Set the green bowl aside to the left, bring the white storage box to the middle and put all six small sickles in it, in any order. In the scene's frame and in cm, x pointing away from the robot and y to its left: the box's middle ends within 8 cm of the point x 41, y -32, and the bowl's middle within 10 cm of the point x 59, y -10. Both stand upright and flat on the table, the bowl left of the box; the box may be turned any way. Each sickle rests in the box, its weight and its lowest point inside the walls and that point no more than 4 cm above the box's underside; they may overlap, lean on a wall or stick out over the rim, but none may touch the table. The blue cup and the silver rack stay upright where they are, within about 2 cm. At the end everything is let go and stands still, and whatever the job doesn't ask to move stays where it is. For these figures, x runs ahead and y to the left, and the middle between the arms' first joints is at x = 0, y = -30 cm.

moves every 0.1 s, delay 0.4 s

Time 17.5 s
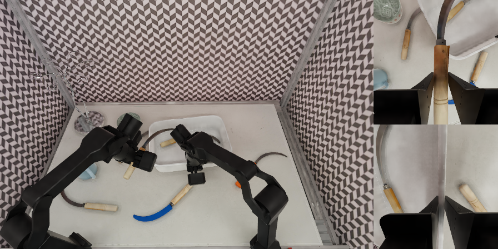C551 R503703360498596528512528405005 L453678352511594533595500467019

R501503500500500499523
R502503501500500499523
R502503501500500499519
R502503500
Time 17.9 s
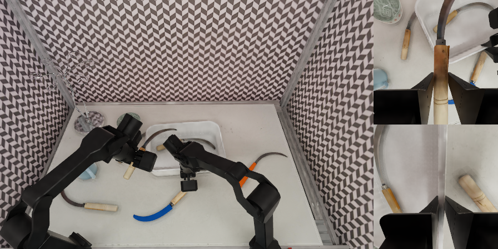C551 R499711359497595530508530405005 L453678352511594533595500467019

R503503499
R502502500
R502502500
hold
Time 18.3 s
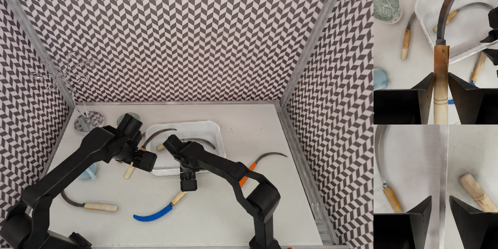C551 R499711359497595531508531405028 L453678352511594533595500467019

hold
hold
R501489496
R501477491
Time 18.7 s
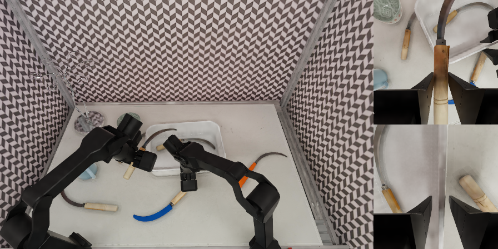C551 R499711359498595530508530405027 L453678352511594533594500467019

R510470493500498499522
R521471494499497498522
R543479500497490494511
R559486505496485491500
R569495509493480489500
R570498510492477489500
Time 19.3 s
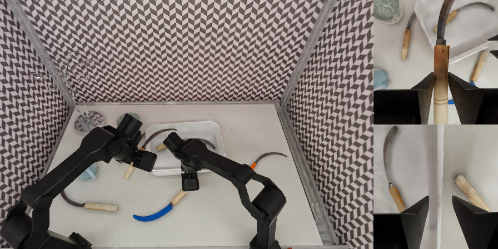C551 R502703357498595530510530405045 L453678352511594533594500467019

R570501511491475491500
R569502511491474492500
R568505511491476494500
R568510511491477496500
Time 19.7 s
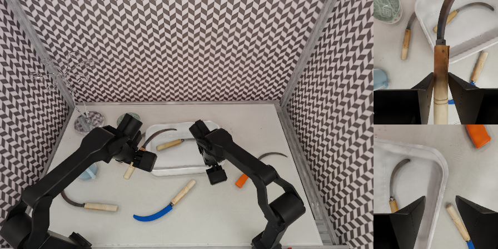C551 R525697359504597523533520408049 L453678352511594533594500467019

R557516510493482498500
R547520508495487500500
R528519505498493500500
R516517503500497500500
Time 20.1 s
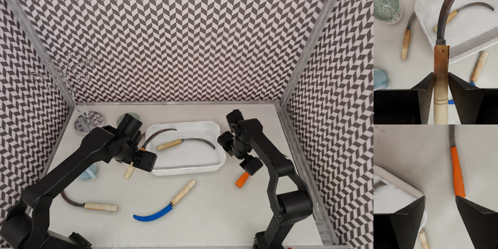C551 R553699363506599511564504424049 L453678352511594533594500467019

R504510501
R501504500
hold
hold
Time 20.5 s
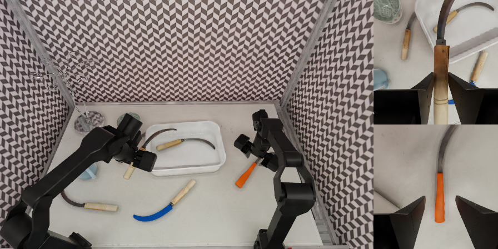C551 R569706366504600505576500435049 L453678352511594533594500467019

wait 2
R501511501 L509505510500504500490
R501523501 L518512520499507500490
R501528501 L532521535498517500490
R500528501 L541526546497525501490
R500521500 L545528551497532500490
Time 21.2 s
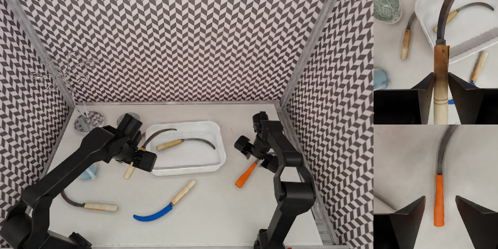C551 R570709366504600506576500435049 L454678353511594533594500467019

R500515500 L546528551498534499490
R500507501500500500460 L540535545499532499490
R500504500499500500460 L534542538500529498490
R500501500500500500465 L520550522500520498490
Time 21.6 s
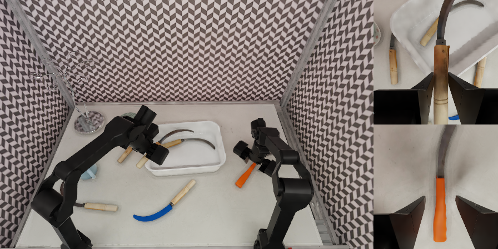C551 R570719366504600506576500435049 L466687368519595525582499443019

R500500500500500500483 L509554509500512499490
R498483499500500500484 L502542502500504500490
R496466499500500500484 L501529501
R491463500 L501513500500500499516
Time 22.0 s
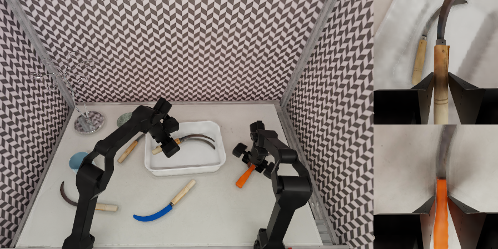C551 R570721366504600506576500435017 L481703384529595512552495414019

R488470499 L500506500500500500516
R492484500 L500501500500500500515
R497494501
R501500500
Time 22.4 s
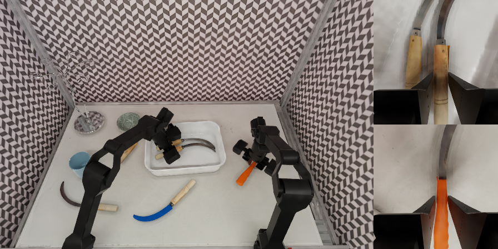C551 R569714366504600505576500435016 L482718385530595510546495411019

hold
hold
hold
hold
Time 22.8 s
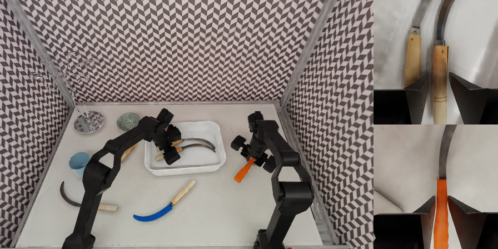C551 R566708366504600505576500435016 L482719385530595510546495411032

L500486500
L499474500
R495486500 L491456494497488501518
R490471501500502500490 L483446488493476502518
R475453503501504501490 L469453475490463503507
R463445503502506502490 L458464464489456503500
R447451506503507503490 L453483457489450504500
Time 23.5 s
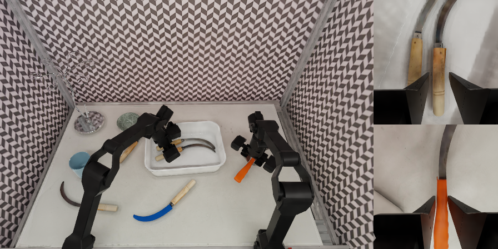C551 R566707366504600506576500435016 L481712385530595510548494412037

R438462508503508503490 L452492456490447504500
R429479509503509505490 L452500457492446504500
R426490510505509506490 L454501458494446504500
R425497511506509507490 L454502458496445504500
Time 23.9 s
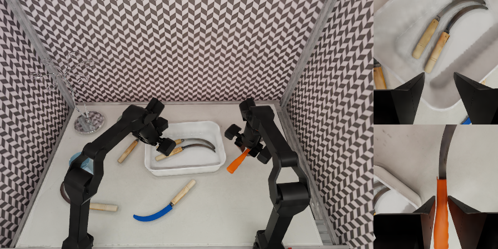C551 R555689368504600507572502431016 L469694374520597511585489449048

R425497511506509508490 L454501458498445505500
R424497511507509511490 L453503456500446505500
R424498511509509513490 L451504455500446505500
R435507510507507510490 L450511454501449506500
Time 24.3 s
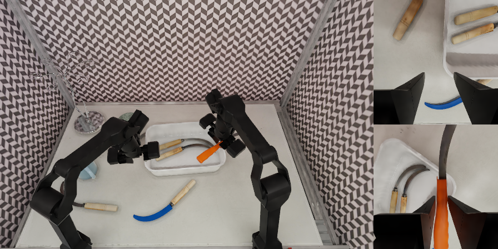C551 R527682372500599513563510423016 L450693357504599512597493522048

R447517508503506508490 L450517453501451506500
R470541505497505502490 L458525461501463506500
R487559503493505497490 L468530470501472505500
R497564501490504494490 L481527482500486503500
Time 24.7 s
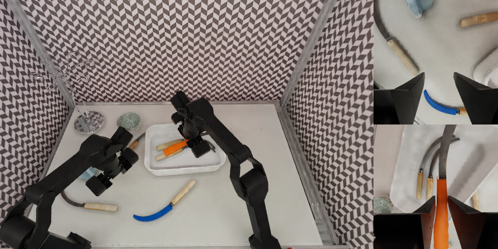C551 R497682376488596524551526418016 L431694339488599509556499583048

R499560500489502492490 L489521490500495501500
R500542500492501494490 L496511497
R499529501495500497490 L499504499
R499514501498500499517
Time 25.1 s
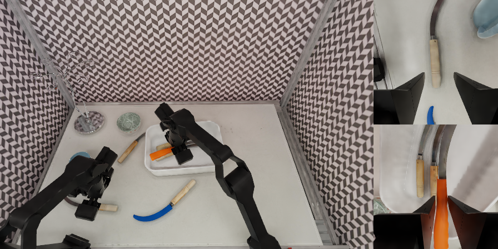C551 R486700377490597520545523413016 L416703324477597502511501599048

R499505501500500500517
R500501500500500500516
hold
hold
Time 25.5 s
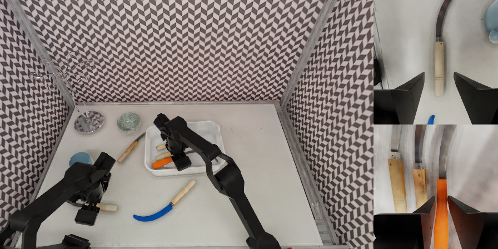C551 R486715377497599511545511411017 L415708323477597502509500600048

hold
hold
R500487500502500501500 L501510501
R500473500504499502500 L501521502
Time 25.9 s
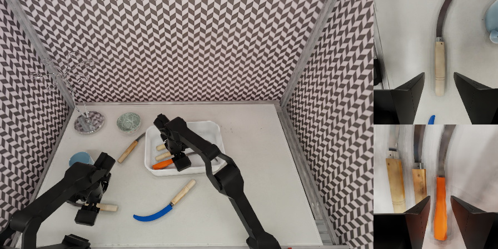C551 R486716377497599511545511411033 L414708323477597501509501600048

R500463498506481499516 L500528501499499500500
R500463496507464494516 L500529501
R501473490506459491508 L500522500
R501481486504463491500 L500515500
R501489483502464490500 L500508500500500499460
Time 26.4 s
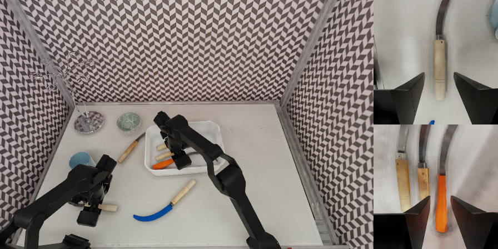C551 R486710377495599514548514413037 L415713323477597501509501600048

R502494480500461488500 L500504500500500499460
R502498476499455486500 L500501500500500500466
R502499475498450485500 L501499500500500500480
R502500475498447485500 L502482501500500500481
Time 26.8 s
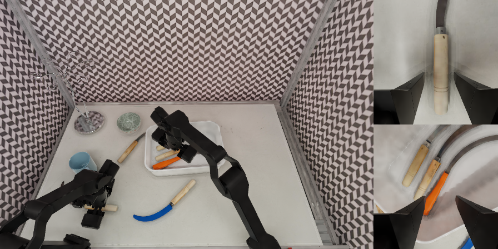C551 R486699373496598517586512451049 L415721323477597501508501600042

R502501475498447485500 L503466503500500500481
R502502475497446486500 L506464506
R502501475497446487500 L508470508
R502501475497446487500 L506484506
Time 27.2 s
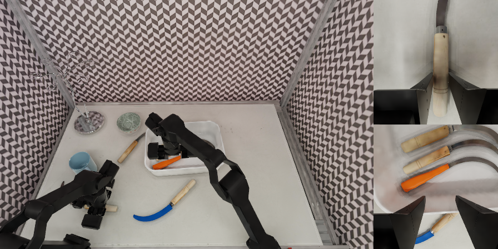C551 R487698364503599514599495513049 L415720323477597501508501600020

R501502475497446487500 L502495502
R501504475496446487500
R502505474495447487500
R502507472495447487500
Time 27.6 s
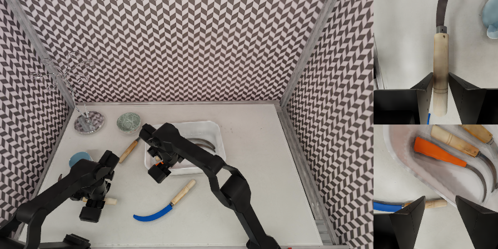C551 R488698353510599514560483578049 L417708325477597501508501600020

R501509470495446487500
R501513471495452488500
R501516474496458489500
R501518482498474493500
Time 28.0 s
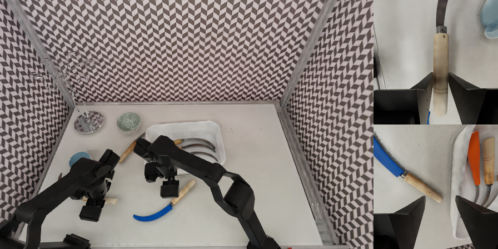C551 R489699343515598516488486598049 L417707325477597501508501600020

R501517487499487497500
R500510494499496499500
R500503498
hold
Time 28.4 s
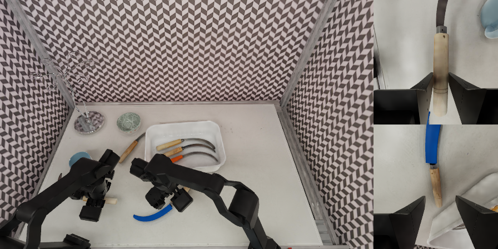C551 R490704333519596519431499572049 L417707325477597501508501600020

hold
hold
hold
R499511500
